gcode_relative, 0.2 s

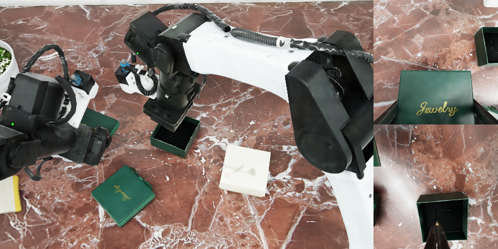R 324 22 72, 9 15 -98, 86 -51 0, 3. L 294 175 78, 57 -27 -77, -43 -90 0, 84. Camera -119 -12 727, 55 0 -83, -1 -100 0

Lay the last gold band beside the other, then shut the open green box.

T1 G91 G1 X-5.1 Y-32.5 Z15.7 A-1.8 B-1.9 C-1.8 S0.0
T2 G91 G1 X0.1 Y-7.6 Z2.1 A0.1 B0.0 C0.3 S82.3
